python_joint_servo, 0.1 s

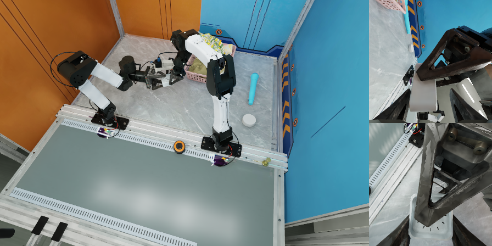R joints 44 107 102 -77 -30 -77, 212 19 185, -25 44 -86, 84 54 3, 57. L joints -27 78 18 61 62 -88, 196 42 188, 3 -100 0, -5 0 100, 65. Camera -461 -240 888, 52 14 -84, 26 -97 0
right.servo_j([0.771, 1.864, 1.788, -1.343, -0.517, -1.336])
right.gripper.move(0.057)
left.servo_j([-0.468, 1.363, 0.310, 1.065, 1.074, -1.532])
left.gripper.move(0.065)

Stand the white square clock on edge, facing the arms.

right.servo_j([0.772, 1.861, 1.783, -1.354, -0.525, -1.335])
right.gripper.move(0.017)
left.servo_j([-0.468, 1.376, 0.313, 1.052, 1.059, -1.534])
